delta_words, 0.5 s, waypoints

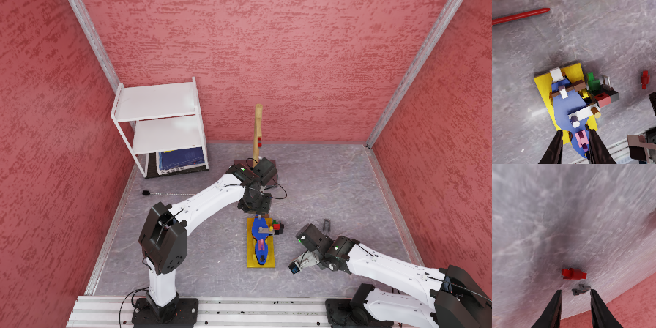R 251 847 311, 8 87 48, -56 -36 74, 29. L 53 749 399, 24 96 10, 94 -21 -27, 26. Camera 901, 1 77 63, 100 -1 0

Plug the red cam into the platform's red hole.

R right 3 up 1 away 6 tipnear 3 cw 15 tipleft 7 open 1 L right 13 down 29 near 48 tipaway 1 ccw 2 tipleft 1 close 18
